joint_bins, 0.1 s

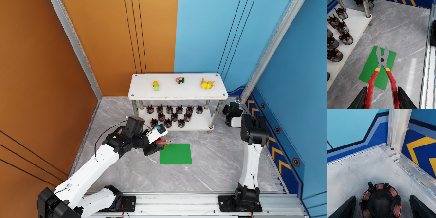R joints -9 140 85 30 19 10, 605 -455 23, 79 -46 -40, -51 -86 -1, 79. L joints -31 63 56 -41 29 28, 214 82 218, 26 -71 -65, -94 -34 0, 46. Camera -133 65 874, 66 0 -76, 0 -100 0

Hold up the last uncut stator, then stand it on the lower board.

128 128 127 129 128 128 214 128 128 128 128 128 128 119
